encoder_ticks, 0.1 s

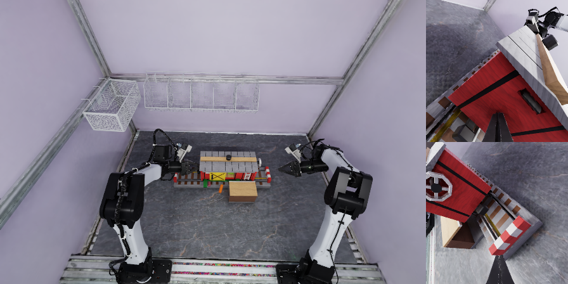R joints -17 129 101 -78 -59 -63, 415 -278 108, 13 86 -49, 64 -45 -62, 0. L joints -3 111 64 -1 69 1, 406 125 127, 20 -94 -27, -64 -33 69, 0. Camera -51 50 859, 64 1 -77, 3 -100 1
1854,3514,3198,1165,1373,1332,0,2016,3313,2772,2038,2830,2061,0

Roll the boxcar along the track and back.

1854,3514,3198,1165,1373,1332,0,1976,3311,2762,2139,2799,1991,0
